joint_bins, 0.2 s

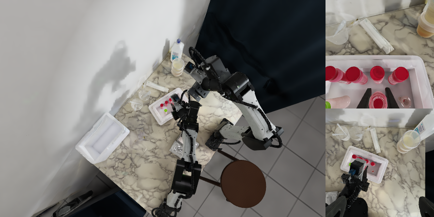R joints -12 76 99 -84 -5 -12, 273 -270 319, 50 0 -87, 3 -100 2, 94. L joints -64 121 80 -7 -34 -32, 316 -196 73, 75 -25 -62, -32 -95 -1, 18. Camera 214 39 1088, 13 -17 -98, -78 -62 0

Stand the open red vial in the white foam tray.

128 128 128 128 128 128 255 128 129 126 131 128 128 39
